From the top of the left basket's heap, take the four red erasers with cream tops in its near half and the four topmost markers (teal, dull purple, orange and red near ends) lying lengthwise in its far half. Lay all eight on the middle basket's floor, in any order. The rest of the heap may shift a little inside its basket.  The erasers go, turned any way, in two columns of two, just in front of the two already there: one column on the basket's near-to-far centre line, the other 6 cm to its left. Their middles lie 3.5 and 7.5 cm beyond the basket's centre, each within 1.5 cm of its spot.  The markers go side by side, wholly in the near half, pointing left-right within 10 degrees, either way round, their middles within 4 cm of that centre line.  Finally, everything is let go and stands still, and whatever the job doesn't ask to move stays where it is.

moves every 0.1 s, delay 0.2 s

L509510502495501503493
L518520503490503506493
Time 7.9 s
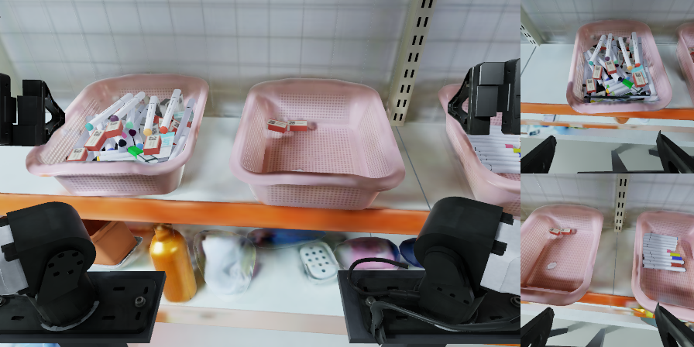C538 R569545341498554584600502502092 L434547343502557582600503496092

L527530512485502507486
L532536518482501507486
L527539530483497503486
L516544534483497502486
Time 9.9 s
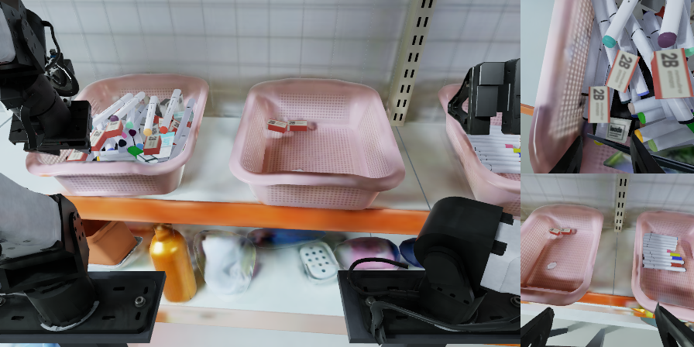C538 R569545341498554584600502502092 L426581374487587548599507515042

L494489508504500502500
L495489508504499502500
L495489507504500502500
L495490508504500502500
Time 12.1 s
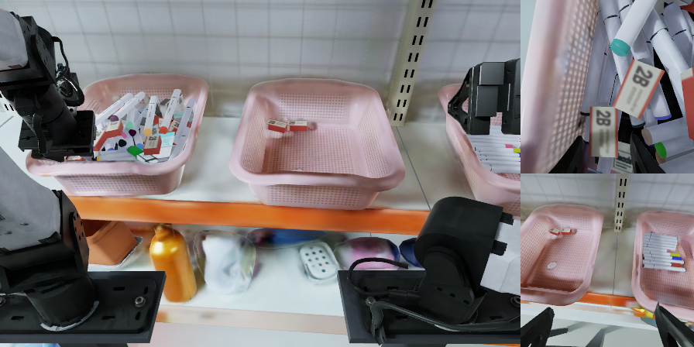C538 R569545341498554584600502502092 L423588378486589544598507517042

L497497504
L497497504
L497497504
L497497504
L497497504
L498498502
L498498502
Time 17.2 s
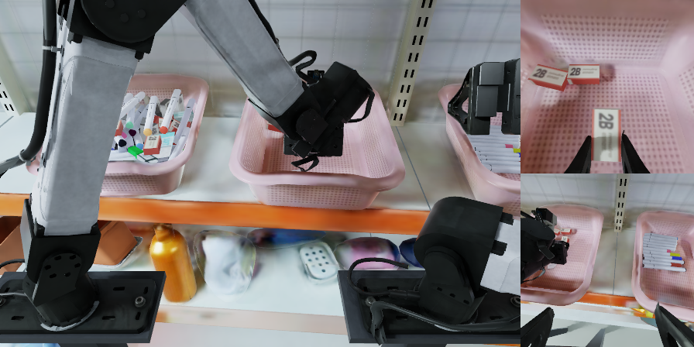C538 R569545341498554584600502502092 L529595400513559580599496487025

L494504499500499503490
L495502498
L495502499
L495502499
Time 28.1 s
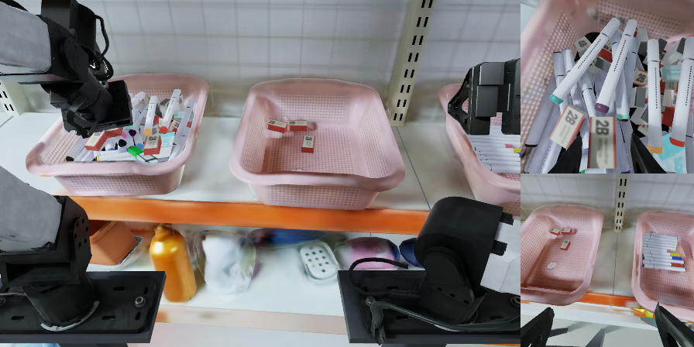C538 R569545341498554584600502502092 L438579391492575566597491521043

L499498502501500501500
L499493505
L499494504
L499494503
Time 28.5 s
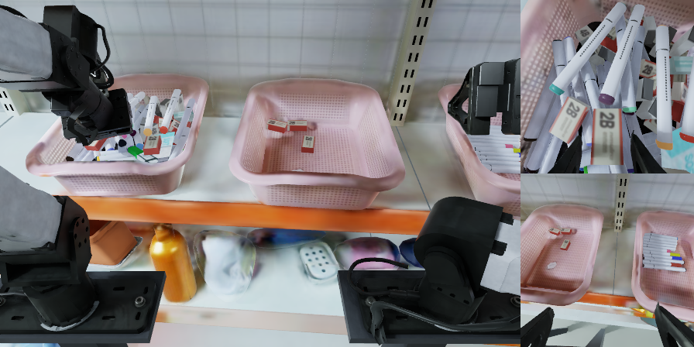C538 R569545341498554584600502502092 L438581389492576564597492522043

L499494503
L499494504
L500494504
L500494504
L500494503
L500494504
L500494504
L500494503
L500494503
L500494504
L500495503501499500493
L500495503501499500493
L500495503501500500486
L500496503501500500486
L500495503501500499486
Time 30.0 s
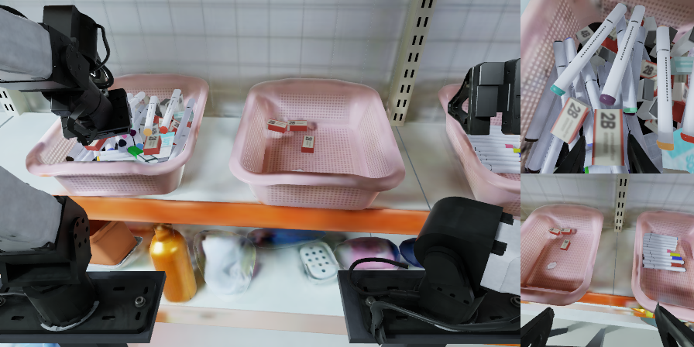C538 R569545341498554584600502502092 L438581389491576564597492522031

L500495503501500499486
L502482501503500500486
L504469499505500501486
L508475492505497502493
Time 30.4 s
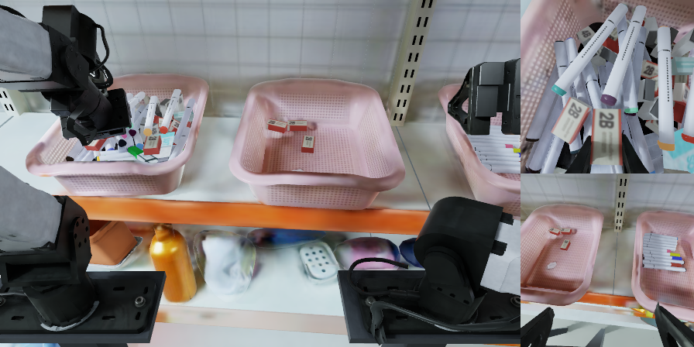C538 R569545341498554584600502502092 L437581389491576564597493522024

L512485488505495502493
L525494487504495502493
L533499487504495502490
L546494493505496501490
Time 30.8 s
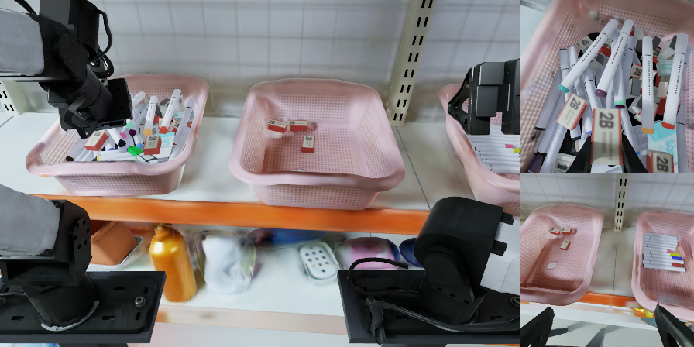C538 R569545341498554584600502502092 L441575387489573568597494522024

L552486499507496500490
L561485500506498500490
L567482501507499499490
L571486499505501499490
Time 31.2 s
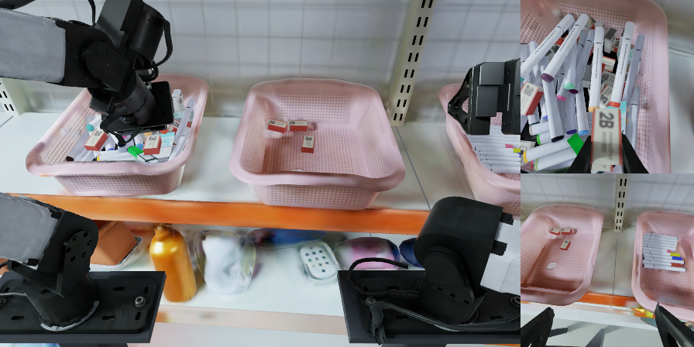C538 R569545341498554584600502502092 L460573384493570571599496514024

L571490497503502498490
L573495497501504499490
L574500497500505499490
L575515497497506498490
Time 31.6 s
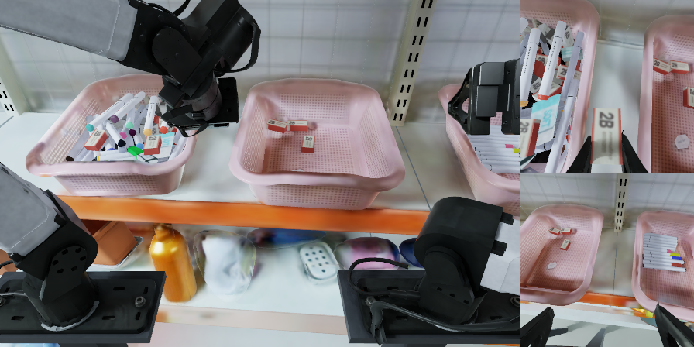C538 R569545341498554584600502502092 L486571382499569573600497504023

L575528497494507498490
L570540500493507498490
L566545502493508499490
L549547510494506501490
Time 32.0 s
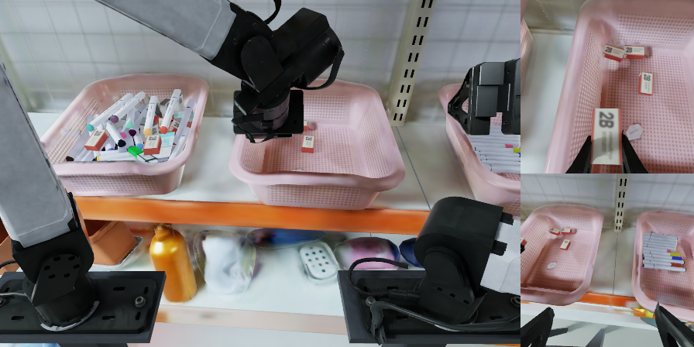C538 R569545341498554584600502502092 L513580382506573569600498494023

L535547517496505503490
L511540519500503506490
L493534519504501509490
L488520520507499507490
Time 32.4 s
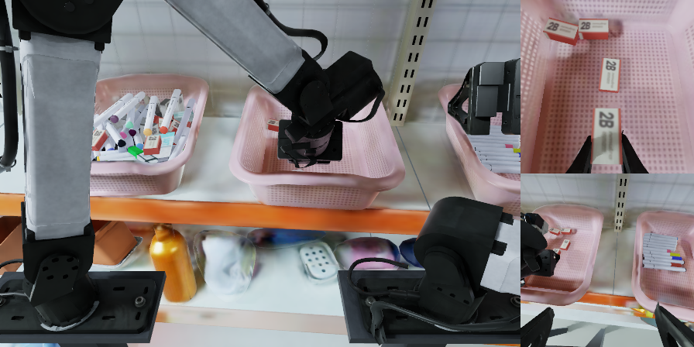C538 R569545341498554584600502502092 L526594386508575565599498489023

L488514519509499506490
L489512514508500506490
L489512510506500506490
L490512508505500506490
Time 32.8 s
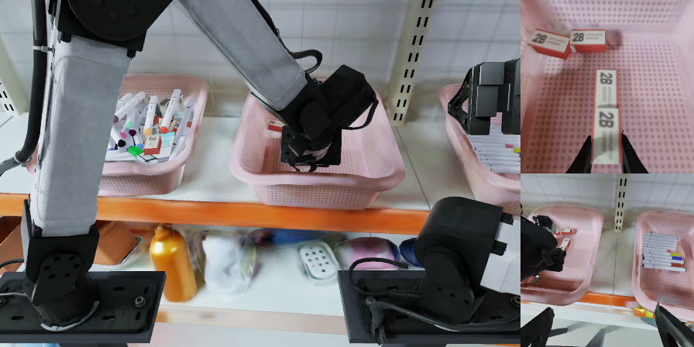C538 R569545341498554584600502502092 L527598394509568572599498489023

L491512508505499505490
L489514506504499506490
L487515503502498506490
L495507502501499503490
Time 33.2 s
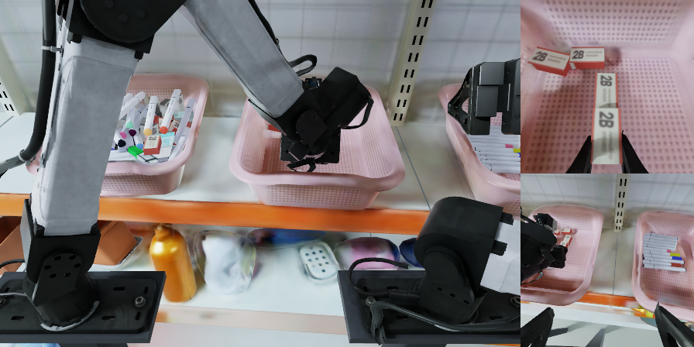C538 R569545341498554584600502502092 L527598398510563577599498488023

L504497503501500499490
L505496503
L504497503
L504497503
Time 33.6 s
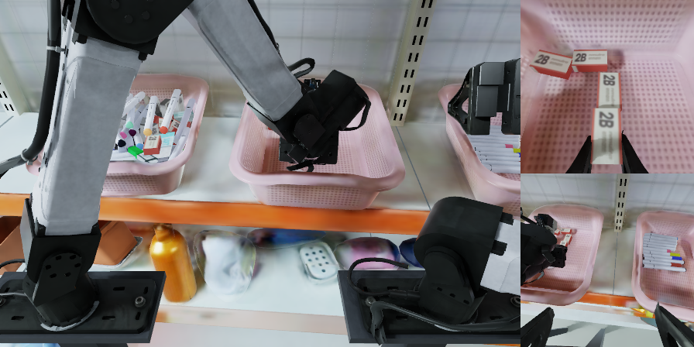C538 R569545341498554584600502502092 L527598398510562578599499488023

L504497503
L504497502
L504497502
L504497502
L504497502
L504497502
L504497502
L504497502
L503499501
L502500501
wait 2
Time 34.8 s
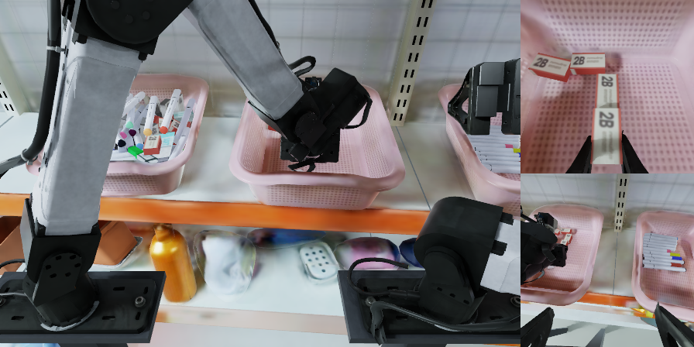C538 R569545341498554584600502502092 L527597399510562578599499488023

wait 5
L500502499
L500502500
L499502499500500500514
L499502499500500500514
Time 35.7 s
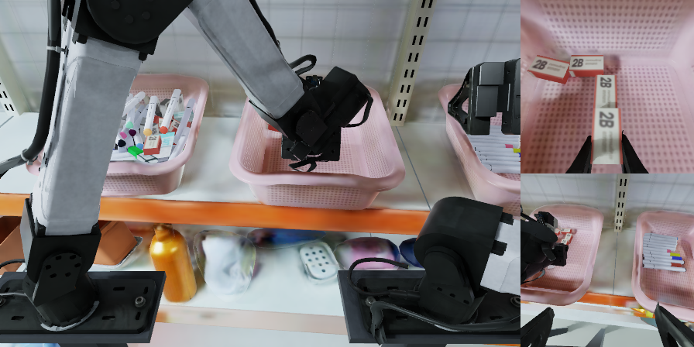C538 R569545341498554584600502502092 L528597399510562578599498488023

L498503499500500500509
L497504498
L499486493501500499500
L501467488502499498500
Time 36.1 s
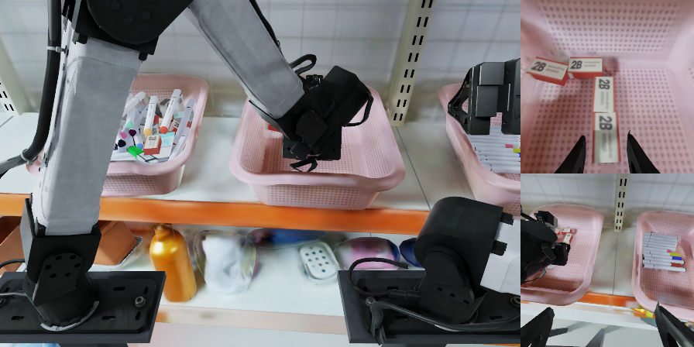C538 R569545341498554584600502502092 L528596399511561579599497488036

L485457483500501500500
L473446481499503499500
L457446479499505500500
L446457477497507502500
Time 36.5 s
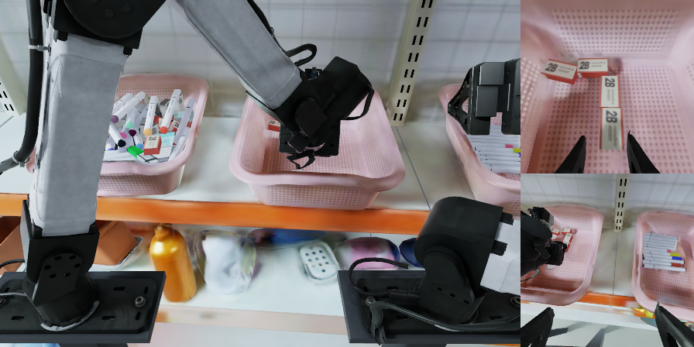C538 R569545341498554584600502502092 L525587396511562578599498488036

L436472479496508503500
L433481478496509502500
L433494477496510502506
L435504476495512501506
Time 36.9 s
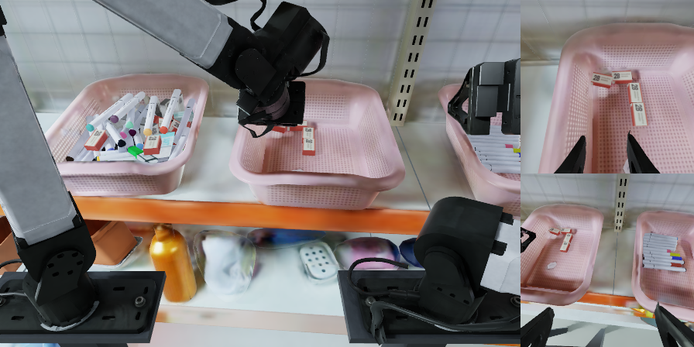C538 R569545341498554584600502502092 L508574392513563577599498485036

L436511476495513501505
L439514476495514500500
L445514477495515500500
L450514478495516500500
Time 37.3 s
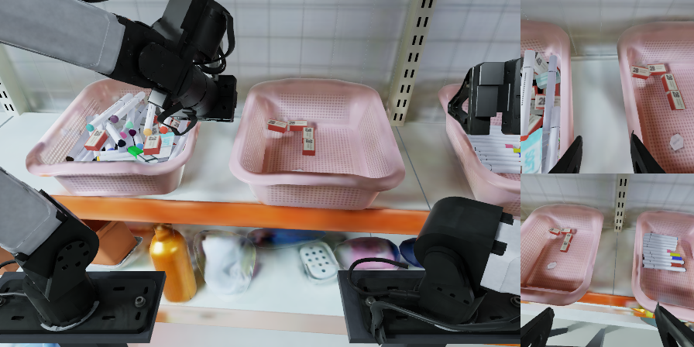C538 R569545341498554584600502502092 L480571388517564575598495481043

L456504485498516500500
L461494491501516501500
L461498492499514502500
L458503492496512503500
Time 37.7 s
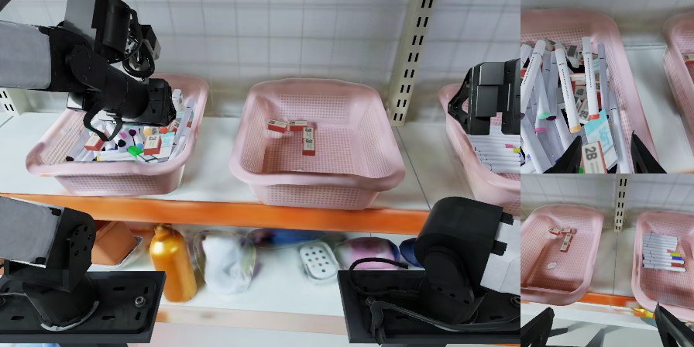C538 R569545341498554584600502502092 L459571387518566573598496480043

L456502495496508503500
L455504497495505504500
L462504501496502505500
L467504504497499507500
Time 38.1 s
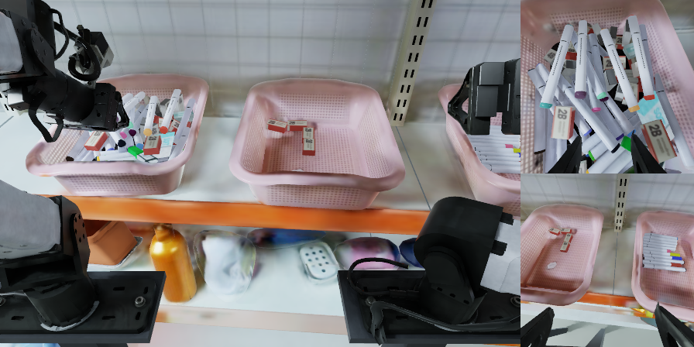C538 R569545341498554584600502502092 L439574385515573567598497482043

L479502504499499505500
L486500503500498503500
L493501501500499502500
L498503498
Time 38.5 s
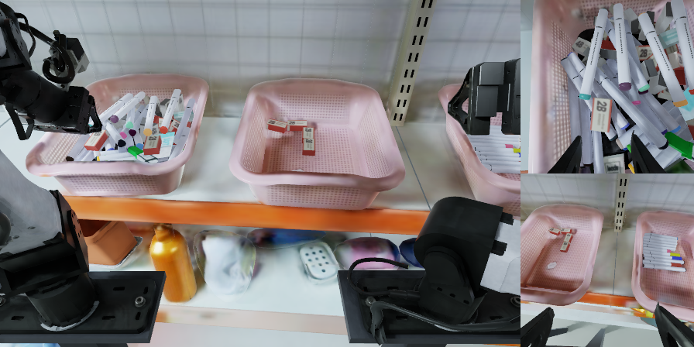C538 R569545341498554584600502502092 L428576386509576564599501485043

L500502498
L501502497
L502502497
L502502497
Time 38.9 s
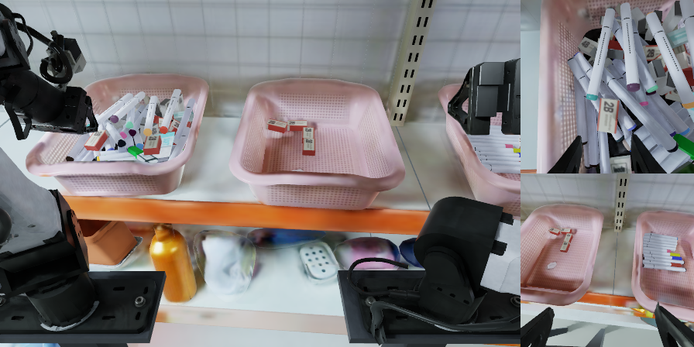C538 R569545341498554584600502502092 L427576386507576564599503486043

L502502497
L502502497
L502502497
L502502497
L503502497
L503502497
L503502497
L503502497
L503502497
L507517498497500497500
L511533499494500496500
L511538502493500496500
L510536503493499496500
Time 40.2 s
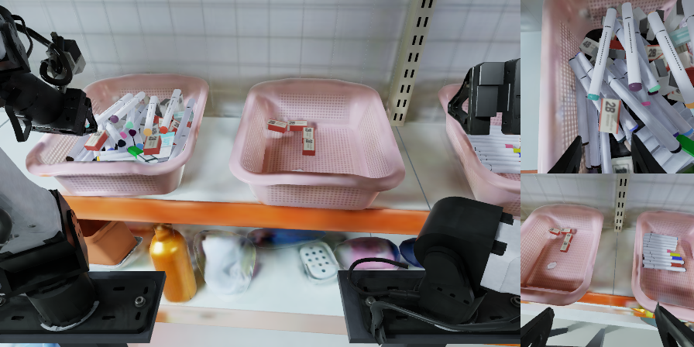C538 R569545341498554584600502502092 L426578386506576565599504486043

L507526504496499498500
L505520502496499498500
L501508504498499499500
L496498507501500501500
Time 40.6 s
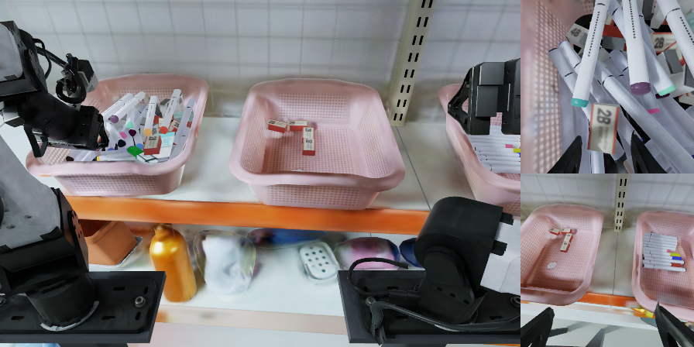C538 R569545341498554584600502502092 L428586388508578563599502485043

L497496507
L498497506
L499497505
L499498505
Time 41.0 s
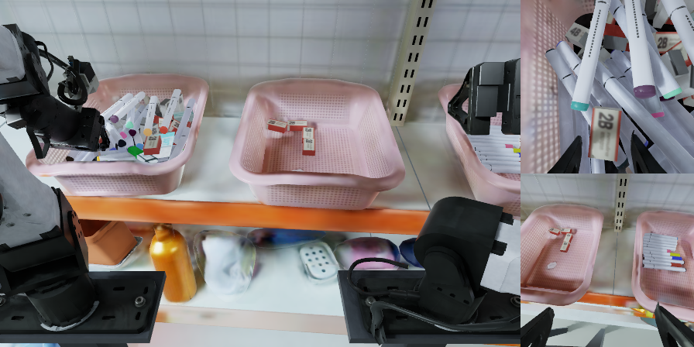C538 R569545341498554584600502502092 L428587389508577563599502485043

L499498505
L499498505
L499498505
L499498505
L499497504
L499496504
L500496503
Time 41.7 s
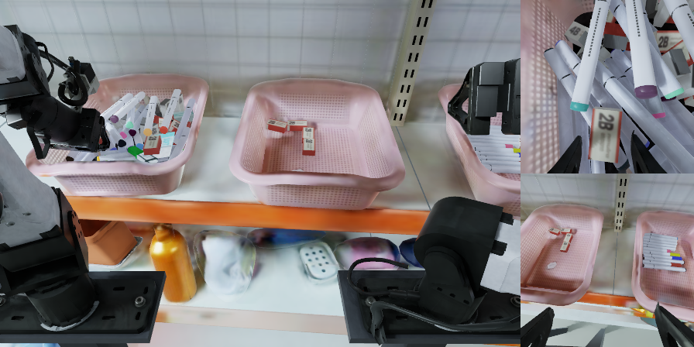C538 R569545341498554584600502502092 L427587389508578562599502485043

L500497503
L500497503
L500497502
L499498502
L499498502
L500498502
L500498502
L500498502
L500498502
L500498502
L500498502500500500493
L500498502500500500493
L500500501500500500486
L500501499499500500486
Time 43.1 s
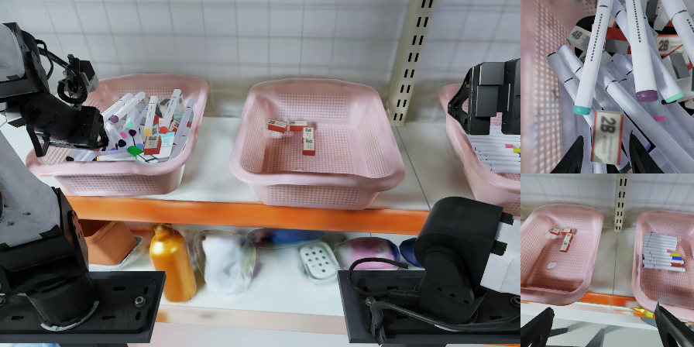C538 R569545341498554584600502502092 L427587390508577563599502485039

L500501499499500500486
L500500500499500500486
L498485500501499501486
L496470500503498501486
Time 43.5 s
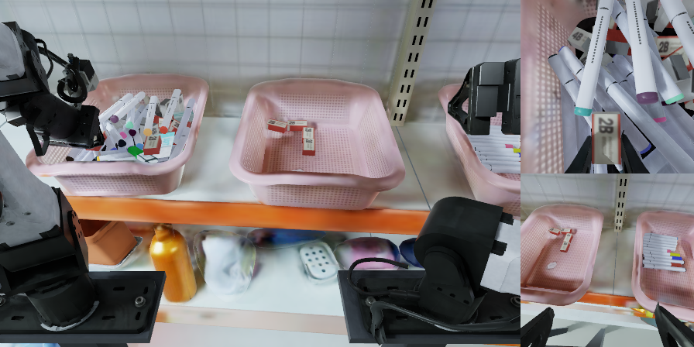C538 R569545341498554584600502502092 L427586390508577563599503485024

L505461496504494501493
L515458493506491500493
L531476488506488499493
L542492485506485498490
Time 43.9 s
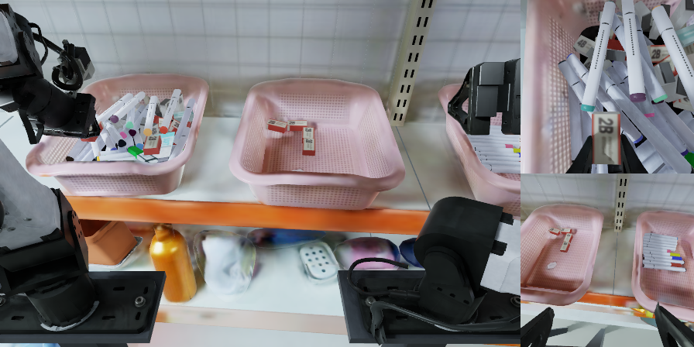C538 R569545341498554584600502502092 L428579389506577564599503487023

L546504486506485497486
L541507490506483497493
L540496501509482497493
L542486507511482497493
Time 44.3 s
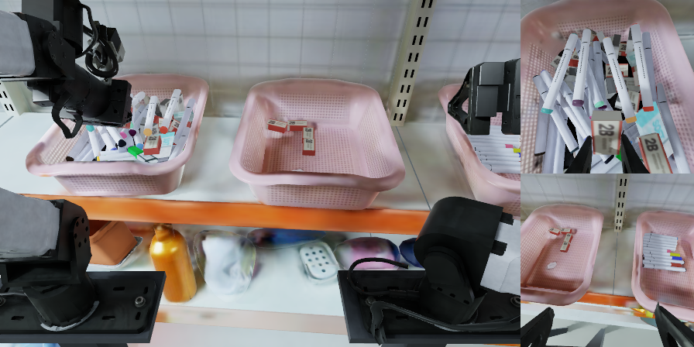C538 R569545341498554584600502502092 L449572387505569573599504489025

L548487508510482497490
L554486509510483497490
L561486510510485496490
L563490509508486497490
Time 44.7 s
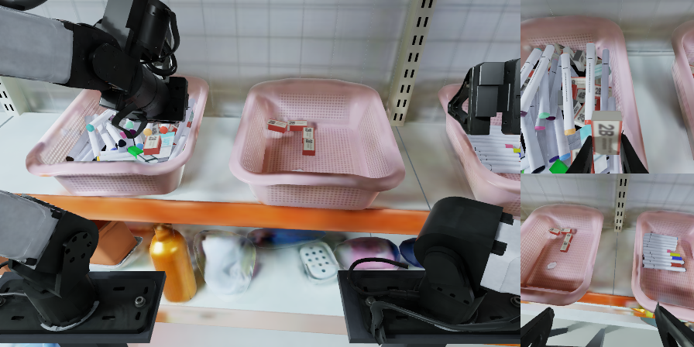C538 R569545341498554584600502502092 L472570389504563578600503493023

L565498509506487497490
L566505509505489497490
L557522511503490498490
L549535513502492498490
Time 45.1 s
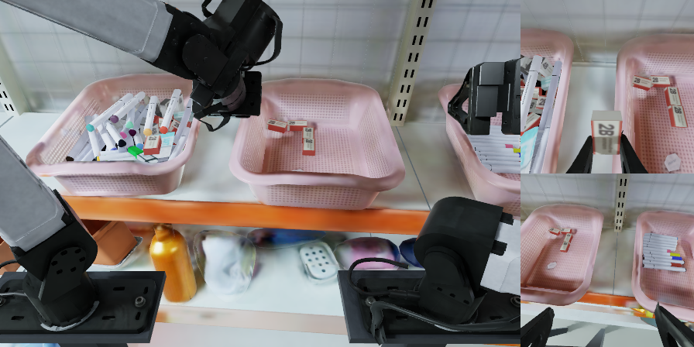C538 R569545341498554584600502502092 L495569391501560580600503496023

L531549516499493498490
L520555517496495498490
L508547514496498501490
L503537511496500502490
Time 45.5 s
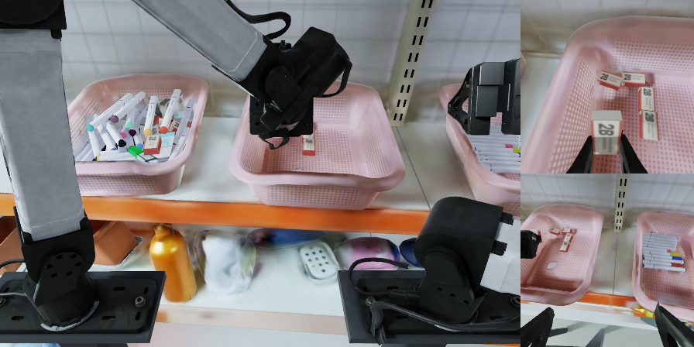C538 R569545341498554584600502502092 L514586396498561579600502501023

L498524509498500502490
L497517507498499502490
L495509503
L493506500500499503490
